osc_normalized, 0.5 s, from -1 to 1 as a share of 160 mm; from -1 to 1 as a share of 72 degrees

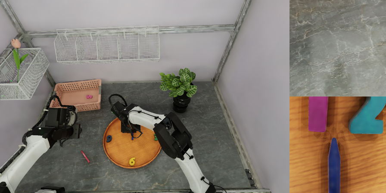R 354 7 26, 24 -1 -97, 3 -100 2, 7. L 306 274 131, 55 -6 -83, -10 -100 0, 44. Camera -121 -68 876, 64 0 -76, -2 -100 -2

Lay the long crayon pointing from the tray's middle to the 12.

[0.000, -0.002, -0.001, 0.000, 0.000, 0.000, 0.92, 0.000, 0.000, 0.000, 0.000, 0.000, 0.000, 0.09]
